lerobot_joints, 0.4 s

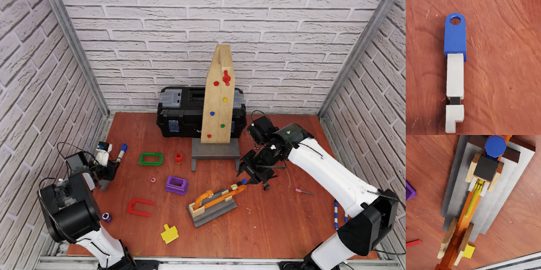R joints 33 93 92 -77 -20 78, 248 -78 209, -3 40 -92, -69 -67 -27, 33. L joints 33 98 46 5 34 31, 390 439 59, 77 -18 -62, -21 -98 2, 35. Camera -116 65 887, 63 -1 -78, 1 -100 1
{"right_j1.pos": 33.3, "right_j2.pos": 92.6, "right_j3.pos": 91.6, "right_j4.pos": -76.8, "right_j5.pos": -19.9, "right_j6.pos": 78.2, "right_grip.pos": 36, "left_j1.pos": 32.6, "left_j2.pos": 98.4, "left_j3.pos": 45.8, "left_j4.pos": 4.8, "left_j5.pos": 33.9, "left_j6.pos": 30.8, "left_grip.pos": 38}

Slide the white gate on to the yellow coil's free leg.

{"right_j1.pos": 33.3, "right_j2.pos": 92.6, "right_j3.pos": 91.6, "right_j4.pos": -76.8, "right_j5.pos": -19.9, "right_j6.pos": 78.2, "right_grip.pos": 37, "left_j1.pos": 33.1, "left_j2.pos": 99.7, "left_j3.pos": 47.4, "left_j4.pos": 5.1, "left_j5.pos": 32.9, "left_j6.pos": 30.2, "left_grip.pos": 39}
